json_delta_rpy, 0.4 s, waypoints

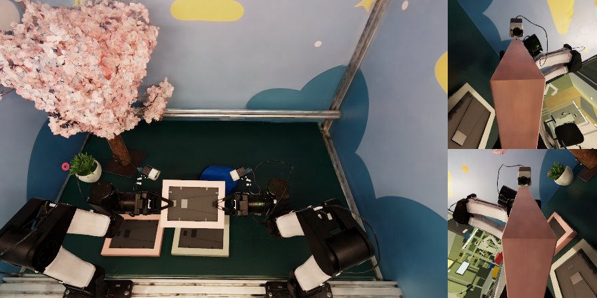R 217 -55 179, -2 100 0, 52 2 -86, 20. L 216 92 182, -3 -100 1, -52 2 86, 19. Camera -130 -75 868, 64 0 -77, 1 -100 0

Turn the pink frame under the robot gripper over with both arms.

{"right": {"position": {"x": 2.7, "y": -1.0, "z": -2.5}, "rotation": {"roll": -1.3, "pitch": 32.6, "yaw": -1.6}, "grip": 0.60}, "left": {"position": {"x": 4.4, "y": -1.1, "z": -8.5}, "rotation": {"roll": 1.9, "pitch": 32.5, "yaw": 1.8}, "grip": 0.00}}
